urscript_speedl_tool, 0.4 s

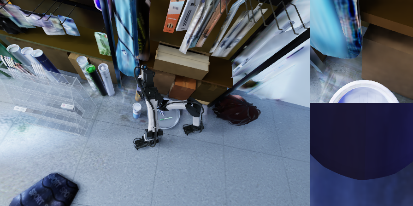R 22 968 547, -74 3 68, 68 -1 74, 66. L 28 786 536, -17 59 79, 98 -1 22, 0. Camera 1193, 13 91 40, 99 -14 0

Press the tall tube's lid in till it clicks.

speedl(in_tool([0.000, 0.000, 0.000, 0.00, 0.00, 0.00]), a=5) # right
rq_move(131) # right
speedl(in_tool([0.050, -0.001, -0.044, 0.01, 0.02, 0.00]), a=5) # left
rq_move(255) # left
